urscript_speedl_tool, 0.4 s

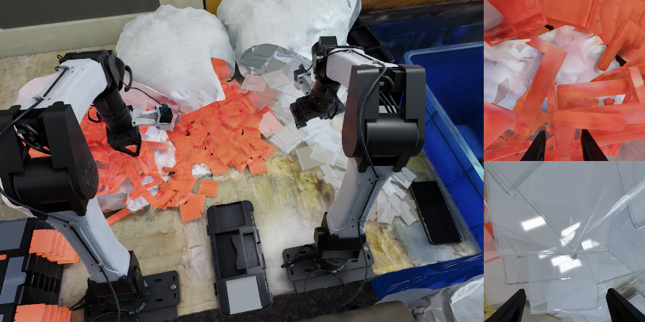R 190 683 519, -1 99 13, 93 -4 36, 81. L -270 647 411, 4 100 -7, 31 -8 -95, 37. Camera 739, 0 87 50, 100 0 0

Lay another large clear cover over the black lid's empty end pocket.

speedl(in_tool([0.000, 0.000, 0.000, 0.00, 0.00, 0.00]), a=5) # right
rq_move(34) # right
speedl(in_tool([0.001, 0.001, 0.001, 0.00, 0.00, 0.00]), a=5) # left
rq_move(157) # left
